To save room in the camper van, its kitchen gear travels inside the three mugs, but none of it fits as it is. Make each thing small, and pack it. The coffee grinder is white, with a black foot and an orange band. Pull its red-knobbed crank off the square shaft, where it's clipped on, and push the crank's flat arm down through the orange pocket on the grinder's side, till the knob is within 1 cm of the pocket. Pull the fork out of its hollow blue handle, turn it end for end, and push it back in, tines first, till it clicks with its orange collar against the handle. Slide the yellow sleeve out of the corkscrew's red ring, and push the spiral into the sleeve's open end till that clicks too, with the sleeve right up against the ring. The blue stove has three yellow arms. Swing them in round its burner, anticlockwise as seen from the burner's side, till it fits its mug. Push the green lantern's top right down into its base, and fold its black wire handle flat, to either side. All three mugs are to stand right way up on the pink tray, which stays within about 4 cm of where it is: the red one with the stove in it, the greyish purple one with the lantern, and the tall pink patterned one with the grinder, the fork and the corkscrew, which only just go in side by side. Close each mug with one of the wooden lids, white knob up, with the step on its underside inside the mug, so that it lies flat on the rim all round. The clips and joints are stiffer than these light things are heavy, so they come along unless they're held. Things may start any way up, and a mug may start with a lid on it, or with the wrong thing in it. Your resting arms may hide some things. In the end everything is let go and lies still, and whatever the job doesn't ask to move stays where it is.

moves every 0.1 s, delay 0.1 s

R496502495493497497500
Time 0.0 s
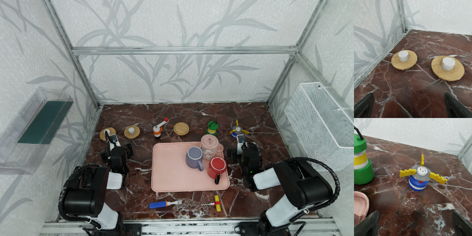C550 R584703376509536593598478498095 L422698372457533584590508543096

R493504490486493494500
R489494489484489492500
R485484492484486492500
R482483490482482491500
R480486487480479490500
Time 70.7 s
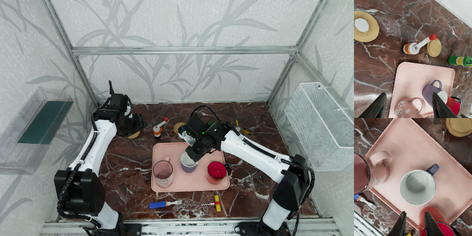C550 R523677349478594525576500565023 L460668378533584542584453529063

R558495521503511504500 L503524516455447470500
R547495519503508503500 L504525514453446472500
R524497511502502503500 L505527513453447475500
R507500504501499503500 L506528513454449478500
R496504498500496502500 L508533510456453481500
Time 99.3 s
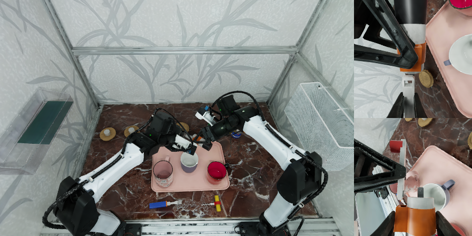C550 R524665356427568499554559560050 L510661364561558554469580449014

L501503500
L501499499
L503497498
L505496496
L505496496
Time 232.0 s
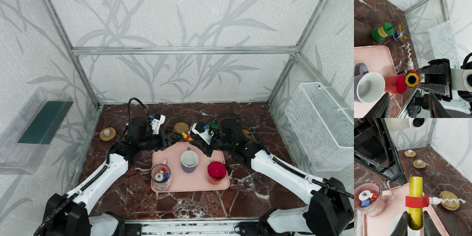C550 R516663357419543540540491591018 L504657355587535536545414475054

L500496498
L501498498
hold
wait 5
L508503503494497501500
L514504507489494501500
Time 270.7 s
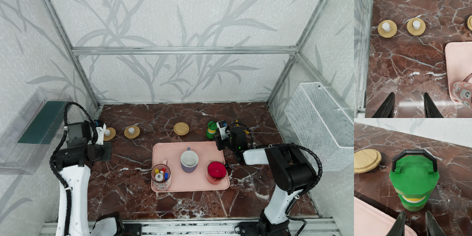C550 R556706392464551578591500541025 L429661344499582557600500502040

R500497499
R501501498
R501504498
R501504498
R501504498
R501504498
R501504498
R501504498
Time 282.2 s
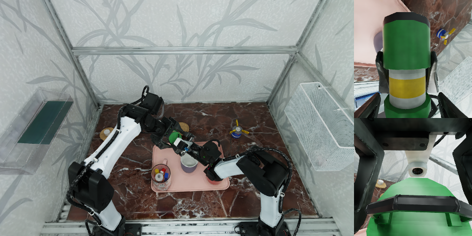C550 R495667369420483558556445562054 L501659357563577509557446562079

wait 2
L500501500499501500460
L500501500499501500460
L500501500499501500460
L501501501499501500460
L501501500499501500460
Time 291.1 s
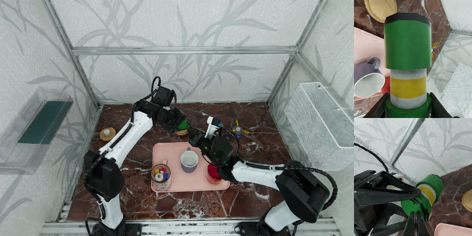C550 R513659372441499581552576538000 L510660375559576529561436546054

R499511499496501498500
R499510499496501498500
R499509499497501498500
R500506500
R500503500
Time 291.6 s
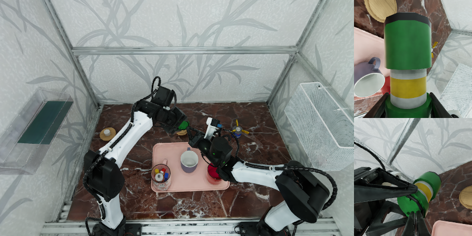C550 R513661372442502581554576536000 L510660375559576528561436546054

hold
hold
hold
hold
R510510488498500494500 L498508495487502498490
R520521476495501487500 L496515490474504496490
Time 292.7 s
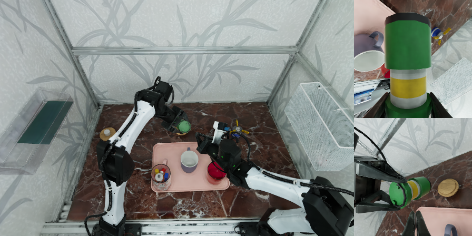C550 R524663367448519583570565529000 L512661370568573494557452567054

R534499533496502474500 L519512442442497487490
R521502521496499481500 L514525452448496491490
R509506510496497487500 L511533461454496494490
R498510502497495492500 L508519476468496495490
R495508501498496495500 L507505488480497495490
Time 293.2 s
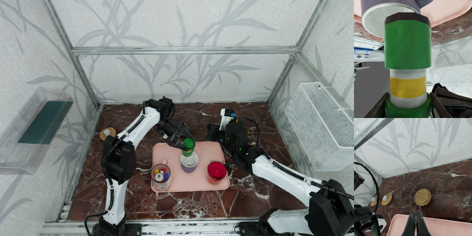C550 R536661376459531586584549522000 L516670354576553462550489586054

R496503502500497497500 L506496493486498496490
R496500503500497498500 L504496493488499497490
R497498503 L503498492488499498490
R498496503 L503499492488499499490
R499496502 L502500493488499499490
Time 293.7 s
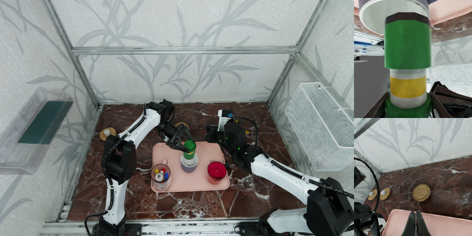C550 R535663376458535584585546524000 L518670353579548461549491587054

R500498501 L501502494490499500490
L501503496493500501490
L500502498496500501490
hold
hold
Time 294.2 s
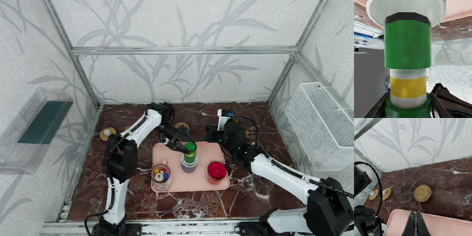C550 R534663376457534583585546525000 L518670351579543457548500588054

hold
hold
hold
hold
hold
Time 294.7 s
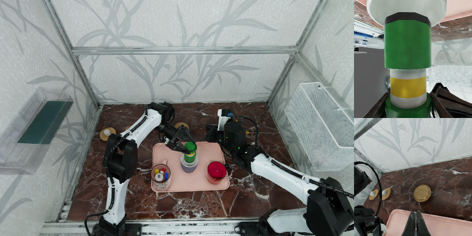C550 R535663376457534583585546525000 L518670351579543457548500588054

hold
L501503499500501500490
L501505498500503501490
L501505498
L501505498
L499513497
L499521498
L499533498
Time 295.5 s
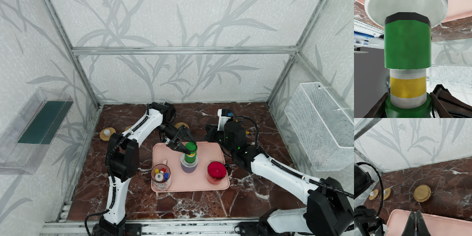C550 R535663376457534583585546525000 L519671351578543455549501587054

L499539499
L500534501
L501530502503501499490
L500527502503501499490
L500525500
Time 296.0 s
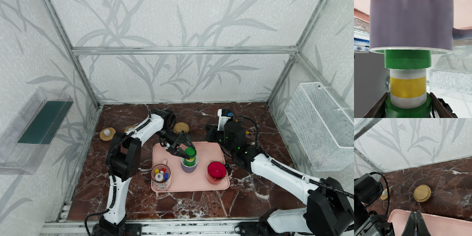C550 R535663376457534583585546525000 L518681351578543454550502587054

L499523500
L499521500
L499518500
L499518499
L499518499
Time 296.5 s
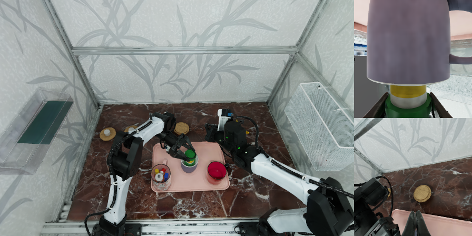C550 R535663376457534584585546525000 L519687351578543455550501587054

L499518498
L499515498
L498513498
L498510498
L498509498
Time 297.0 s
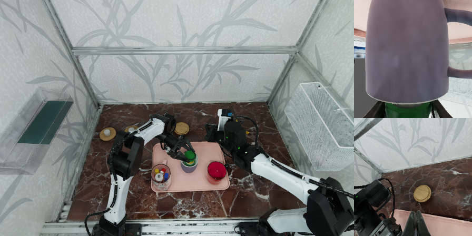C550 R535663376457534584585546525000 L519689351578543455550501587054

L498509498
L498509498
L498508498
L499506499
L499504499
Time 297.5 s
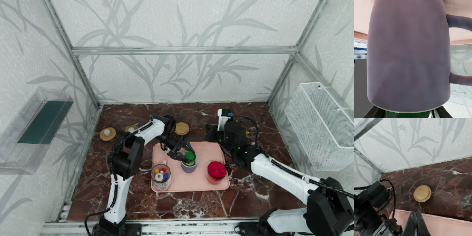C550 R535663376457534584585546525000 L519691351578543455550500587054

L499503499
L499503499
L499503499
L499503499
L499503499
L499503499
L499503499
L499503499
L499502499
L499502499
L499502499500500502514
L499502499500500502507
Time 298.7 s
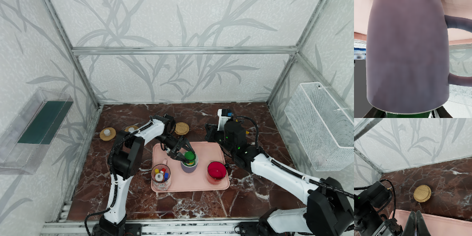C550 R535663376457534584585546525000 L519691351579542455550500587054

L499502499500500501506
hold
L500498502
L500499502
L500498501
L488492502500501501500
L476486502498503501500
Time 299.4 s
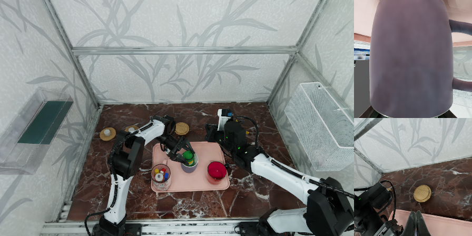C550 R535663376457534584585546525000 L518692350578543454551501586061

L464483507500505509500
L455484514502505515500
L471483510515510523500
L491481501526515527500
L511483492532517528500
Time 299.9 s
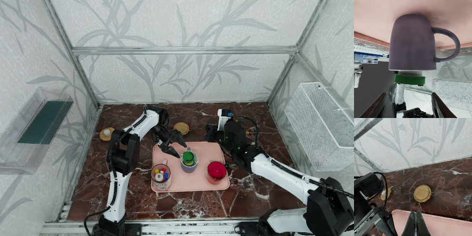C550 R535663376457534584585546525000 L508686356568558455555500583061

L522482487535516526500
L520485490533511521500
L517490500533506516500
L508493509524500509500
L500495514516497505500
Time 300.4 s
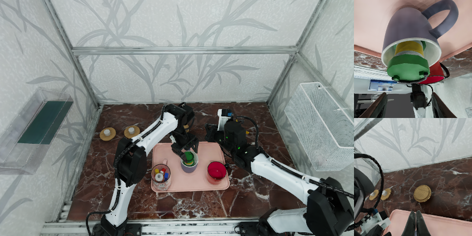C550 R535663376457534584585546525000 L518684347537587468575492565061

L497494516510496501500
L498492513507496499500
L499491510506497498500
L499490509505497498500
L499490507504498498500
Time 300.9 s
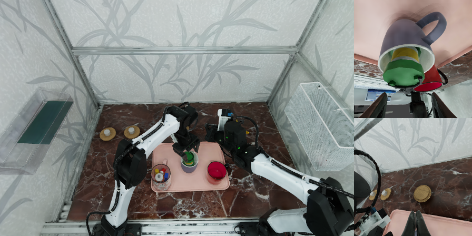C550 R535663376457534584585546525000 L518685349534591476575490566061

L499491505503499498500
L500493502
L501496501
L501498500
hold
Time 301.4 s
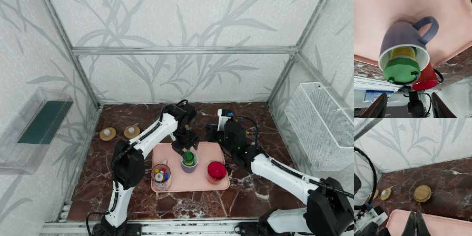C550 R535663376457534584585546525000 L518683351535591479574487566061

hold
L501499500500500499460
L501499500500500499460
L501499500500500499460
L501499500500500500478
L501499500500500500492
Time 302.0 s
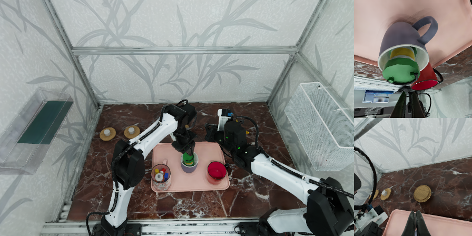C550 R535663376457534584585546525000 L518683351536591479574487566004

hold
hold
hold
L500511498
L499522497
L499530497
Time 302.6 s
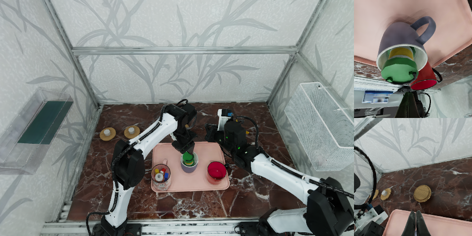C550 R535663376457534584585546525000 L518683351536591480573486566000

L500533499
L503529502
L503525502
L503525502
L502522502
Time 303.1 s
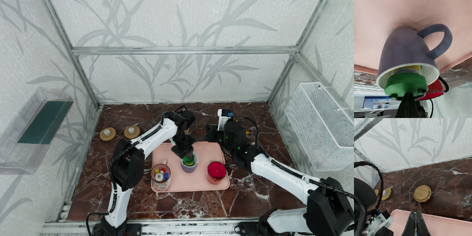C550 R535663376457534584585546525000 L517691350536591479573486566000

L502522502
L501522502
L501523501
L501524501
L500525501
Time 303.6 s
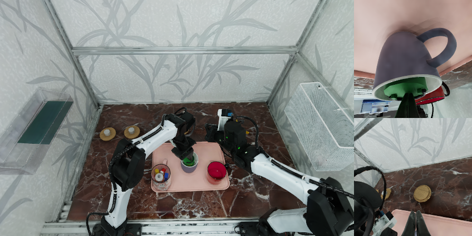C550 R535663376457534584585546525000 L518695350537591480573485566000

L500525501
L500522501
L500520501
L499518500
L499518500
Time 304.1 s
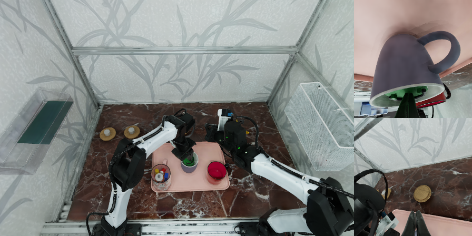C550 R535663376457534584585546525000 L518696350538590480573484566000

L499518500
L499518500
L499517500
L499514500
L499512500
L498510500
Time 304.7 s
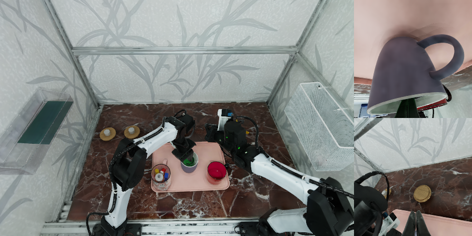C550 R535663376457534584585546525000 L518698350538590480573484566000

L498510499
L498510499
L498510499
L498510499
L498510499
L498510499
L497510500
L497510500
L497510499
L498510499
R517512506498501494530 L494495494496500504500
R533524512496501488530 L490481489494500506500
R555534518492503481521 L492464494498502505500
R565544519487504476500 L494447499502505502500
R570546518483504473500 L484433509518514496500
